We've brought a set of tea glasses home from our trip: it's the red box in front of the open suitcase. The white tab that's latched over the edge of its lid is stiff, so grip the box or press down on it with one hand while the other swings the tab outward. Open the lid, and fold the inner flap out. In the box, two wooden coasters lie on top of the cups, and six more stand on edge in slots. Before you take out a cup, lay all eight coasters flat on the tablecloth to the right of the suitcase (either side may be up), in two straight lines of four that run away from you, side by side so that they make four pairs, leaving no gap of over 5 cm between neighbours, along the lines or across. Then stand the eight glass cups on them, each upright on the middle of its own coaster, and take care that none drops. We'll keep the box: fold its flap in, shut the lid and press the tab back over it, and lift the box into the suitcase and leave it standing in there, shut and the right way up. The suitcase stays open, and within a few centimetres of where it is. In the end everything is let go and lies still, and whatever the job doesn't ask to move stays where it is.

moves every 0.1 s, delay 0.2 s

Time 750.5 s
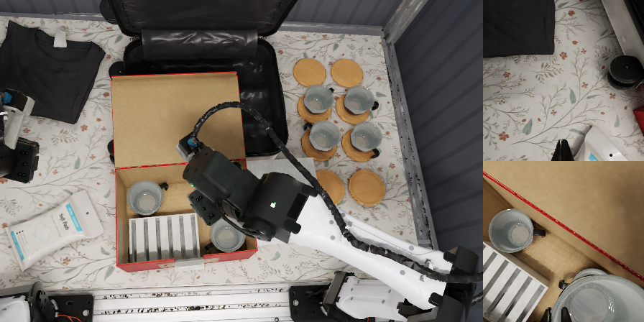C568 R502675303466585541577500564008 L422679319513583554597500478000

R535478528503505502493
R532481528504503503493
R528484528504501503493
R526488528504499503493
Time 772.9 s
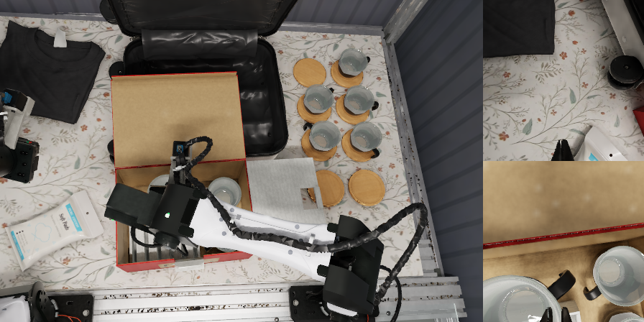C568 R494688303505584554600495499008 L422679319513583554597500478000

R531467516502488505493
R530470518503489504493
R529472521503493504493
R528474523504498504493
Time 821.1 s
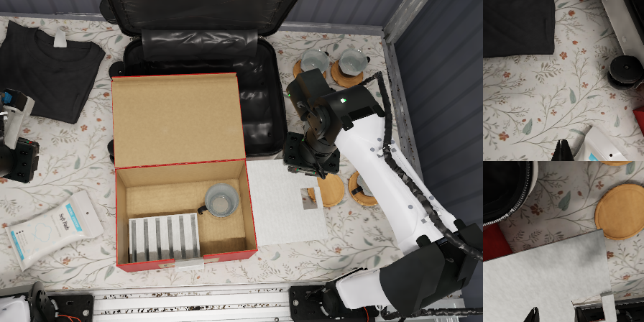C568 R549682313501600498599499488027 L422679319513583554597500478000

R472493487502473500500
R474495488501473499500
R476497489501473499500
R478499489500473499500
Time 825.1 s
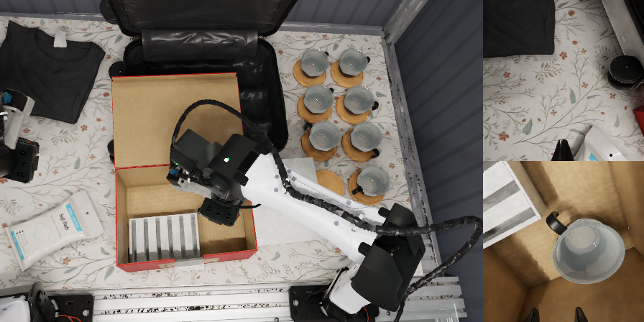C568 R512694296502600499535500594027 L422679319513583554597500478000

R495528503
R495523502
R495520503
R495517503
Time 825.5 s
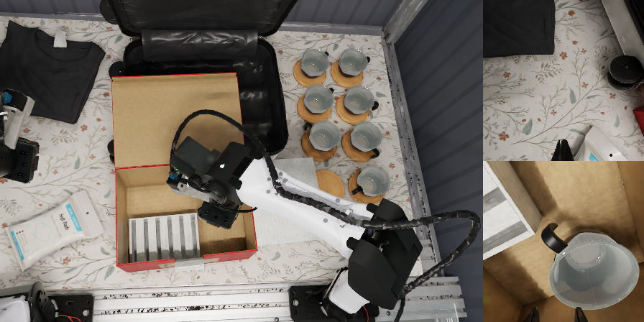C568 R512701296501600500535500594027 L422679319513583554597500478000

R496517502
R497517501
R498516501
R498516500
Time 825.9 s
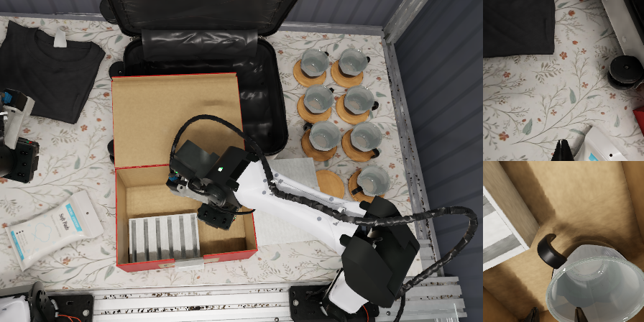C568 R511705297500600501535499594027 L422679319513583554597500478000

R498515501
R498513500
R498510500
R499508500
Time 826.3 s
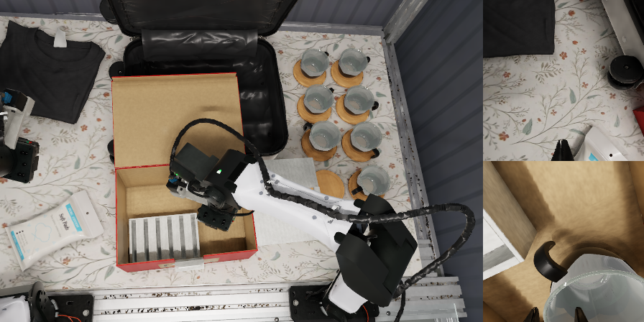C568 R511708297500600501535499594027 L422679319513583554597500478000

R499507500
R500507499
R500507499
R500506499
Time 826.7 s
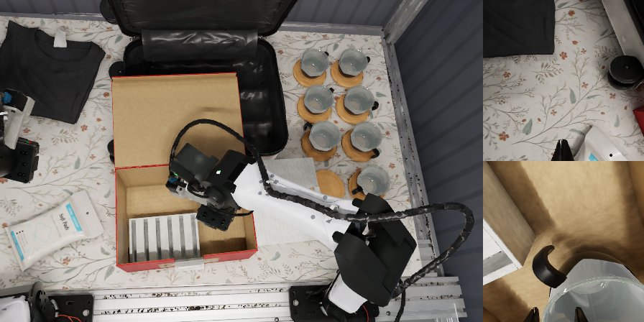C568 R510708297499600501535499594027 L422679319513583554597500478000

R500503499
hold
hold
hold
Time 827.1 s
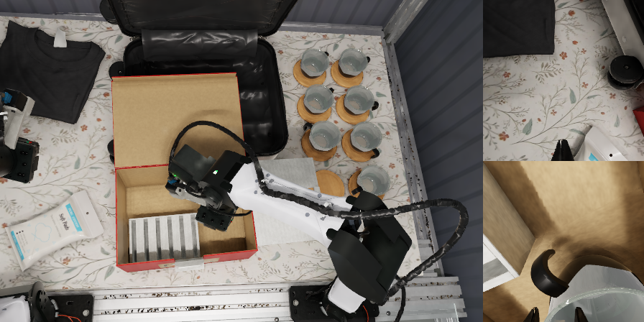C568 R510710297501600500535500594027 L422679319513583554597500478000

R500500500500500500473
R500500500500500500473
R500500500500500500489
R501500500500500500495
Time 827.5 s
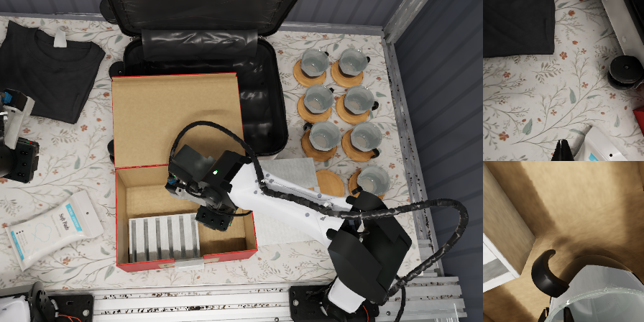C568 R510710297501600500535500594008 L422679319513583554597500478000

R501500500500500500495
R500499500500500500495
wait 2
R501500500
hold
R500485500
R500471500
R500457500
R499447501
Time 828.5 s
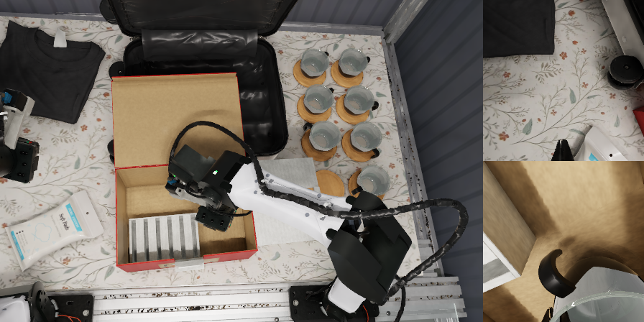C568 R511709296502600500535500594006 L422679319513583554597500478000

R499444502501504502495
R500444503500509503495
R498446506499516505495
R497448508499522506495
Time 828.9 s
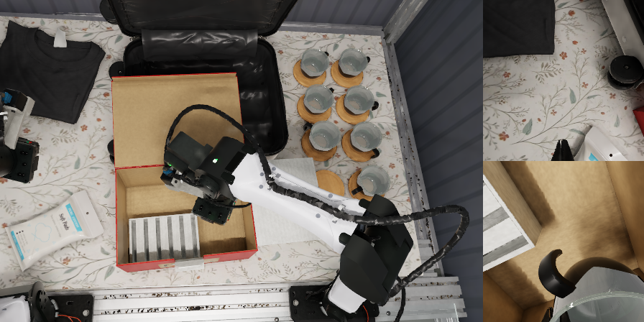C568 R508697298501600500536500593006 L422679319513583554597500478000

R501451511498526507495
R505455514498529506495
R517464516497529506495
R526471517497527505495
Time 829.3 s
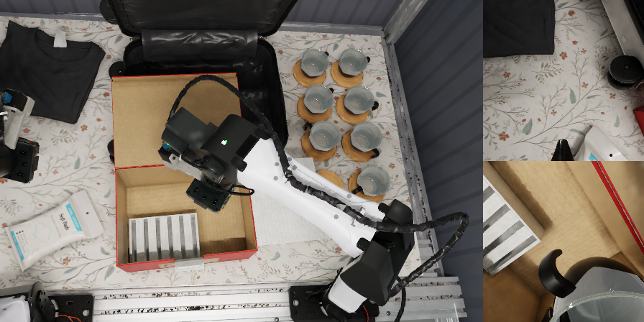C568 R506682301493600501553502585006 L422679319513583554597500478000

R530480515497527503495
R528480512499528503495
R526479510501528503495
R527481510501529503495
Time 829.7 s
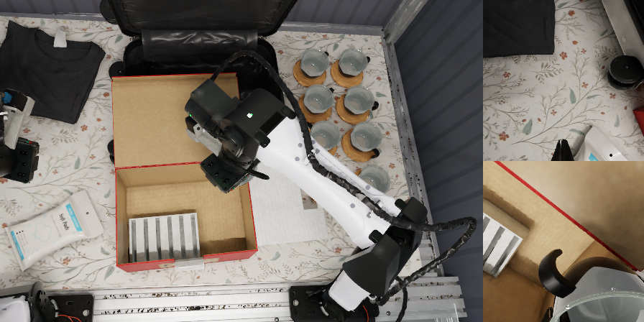C568 R513677307493600499574506567006 L422679319513583554597500478000

R531485511501529502495
R536489513500530501495
R540491513500529500495
R542492514501528499495
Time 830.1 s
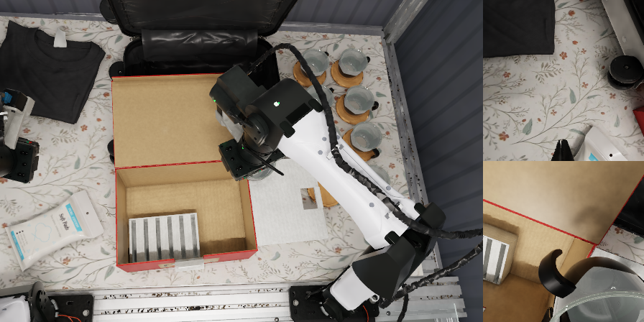C568 R521674311492600501590507544006 L422679319513583554597500478000

R544493514501528499495
R545493514501527499495
R546494514501527499495
R546494514502526499495
